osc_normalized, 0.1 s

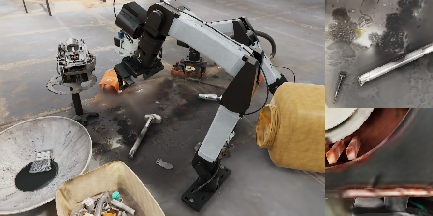R 470 -261 49, 2 -3 -100, -88 -48 0, 92. L 274 339 317, 47 1 -88, -1 -100 -1, 92. Camera -230 772 681, 55 -61 -58, -74 -67 1

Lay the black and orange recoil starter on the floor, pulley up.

[-0.002, 0.000, -0.023, 0.000, 0.000, 0.000, -1.00, 0.000, 0.000, 0.000, 0.000, 0.000, 0.000, -1.00]
